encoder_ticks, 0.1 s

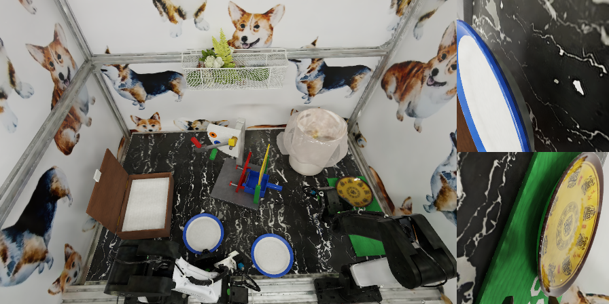R joints 9 80 21 5 44 -44, 280 -376 45, 52 -62 -59, 37 -45 81, 21. L joints -94 94 32 -49 -53 -25, 122 150 43, 81 15 -56, -55 -10 -83, 4. Camera -128 69 894, 63 -1 -77, -3 -100 -1
2155,2963,2287,2108,2554,1549,21,976,3116,2414,1493,1444,1766,4

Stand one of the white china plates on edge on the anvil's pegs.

2155,2963,2287,2108,2554,1549,22,976,3116,2414,1491,1444,1765,0
